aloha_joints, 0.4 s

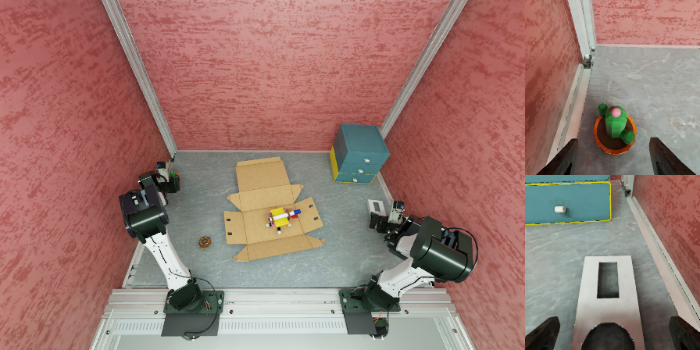R joints -38 93 18 43 -25 -15, 316 -465 47, 86 -14 -49, -15 -99 2, 93. L joints 29 121 65 26 24 13, 508 507 64, 89 3 -46, 3 -100 0, 66. Camera -130 85 869, 64 -2 -77, -1 -100 2
[0.509, 2.115, 1.141, 0.458, 0.414, 0.219, 0.70, -0.660, 1.615, 0.313, 0.745, -0.439, -0.258, 0.99]

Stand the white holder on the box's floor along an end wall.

[0.509, 2.115, 1.141, 0.458, 0.414, 0.218, 0.71, -0.664, 1.588, 0.292, 0.720, -0.462, -0.262, 1.00]
